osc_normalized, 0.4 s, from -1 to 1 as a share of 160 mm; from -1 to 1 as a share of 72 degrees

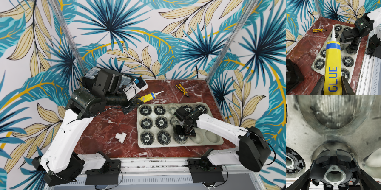R 169 -188 61, 0 1 -100, 2 -100 -1, 82. L 196 86 419, 37 -72 -59, -91 -41 -8, 28. Camera -123 87 862, 62 -2 -79, -2 -100 2

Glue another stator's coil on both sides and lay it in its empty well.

[0.010, 0.011, -0.167, 0.002, -0.001, -0.005, -0.42, -0.006, 0.002, 0.001, 0.001, -0.002, 0.001, 0.45]
